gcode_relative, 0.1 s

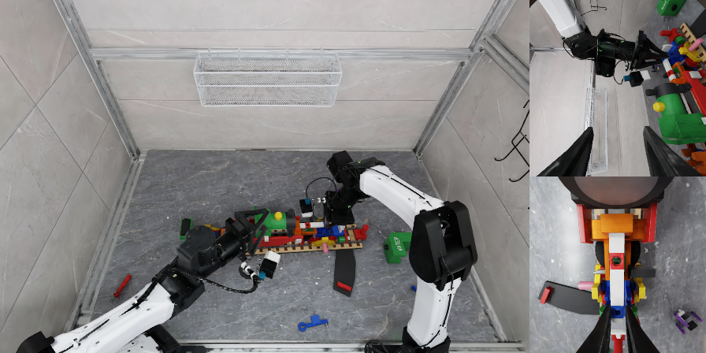R 350 -133 106, -2 24 -97, 100 7 0, 18. L 258 63 262, 67 -74 -10, -9 6 -99, 61. Camera -120 65 888, 64 -1 -77, 0 -100 1

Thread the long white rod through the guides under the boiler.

T1 G91 G1 X0.4 Y0.0 Z-0.2 A0.0 B0.0 C0.0 S35.1
T2 G91 G1 X0.0 Y0.0 Z0.0 A0.0 B0.0 C0.0 S60.9
